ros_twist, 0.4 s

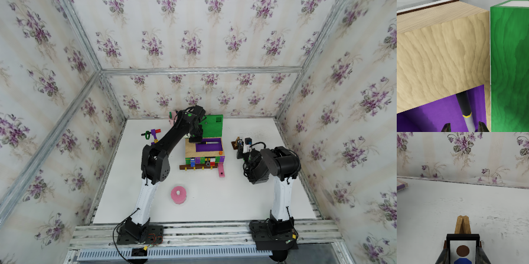R 465 -229 65, 98 16 -14, 16 -99 0, 29. L 448 29 136, 23 -22 -95, 96 -10 25, 26. Camera -118 48 884, 64 -2 -77, -2 -100 0

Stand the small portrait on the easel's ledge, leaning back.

right_twist: {linear: {x: 0.026, y: 0.004, z: 0.000}, angular: {x: -0.01, y: -0.04, z: 0.00}}
right_gripper: {position: 0.000}
left_twist: {linear: {x: 0.000, y: 0.000, z: 0.000}, angular: {x: 0.00, y: 0.00, z: -0.01}}
left_gripper: {position: 0.026}
